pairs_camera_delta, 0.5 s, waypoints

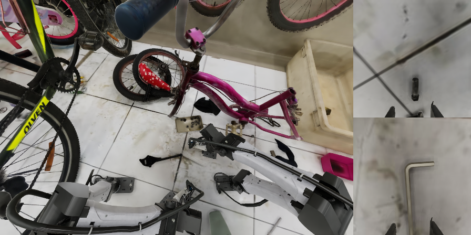R 153 170 666, -16 30 94, 22 -92 33, 31. L -7 394 553, 8 44 89, 68 63 -37, 33. Camera 715, 1 -42 -91

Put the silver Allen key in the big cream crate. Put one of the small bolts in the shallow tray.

R: position x=-2 y=+16 z=+34 rotation rx=-7.9 ry=+7.0 rz=-4.8 grip=-1 | L: position x=+3 y=+22 z=+36 rotation rx=+1.4 ry=-5.5 rz=+2.3 grip=-1
